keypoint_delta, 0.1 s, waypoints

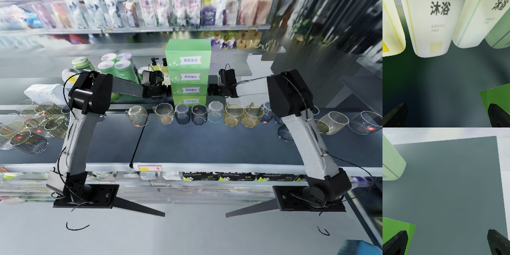R 141 537 690, -25 58 77, 97 19 17, 92. L -179 540 695, 32 59 74, 95 -19 -26, 92. Camera 545, -2 81 59, 100 3 0

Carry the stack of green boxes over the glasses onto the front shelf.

R499503499501505497501503496 L501502499502500500493500500
